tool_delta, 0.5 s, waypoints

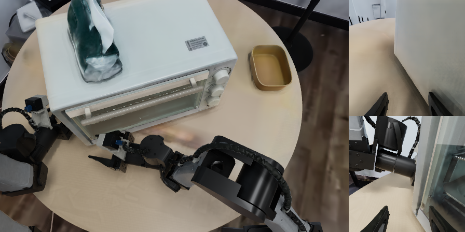R -198 647 190, -98 7 20, 20 -4 98, 56. L -320 679 318, 22 28 93, 97 -17 -18, 56. Camera 730, 2 92 40, 100 -2 0

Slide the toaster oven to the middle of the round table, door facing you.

R513528502489504499501 L513528506488503503501
